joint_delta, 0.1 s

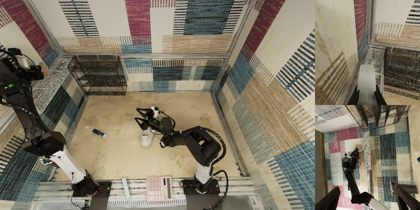R joints 39 103 44 72 -23 104, 337 48 244, 46 87 19, -6 25 -97, 85. L joints 34 118 150 -46 21 5, 489 559 472, 95 22 -24, 22 -98 -1, 20. Camera -113 -64 884, 63 -1 -78, -2 -100 -1

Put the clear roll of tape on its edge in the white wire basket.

R500500500500500500499 L491529519453506514494
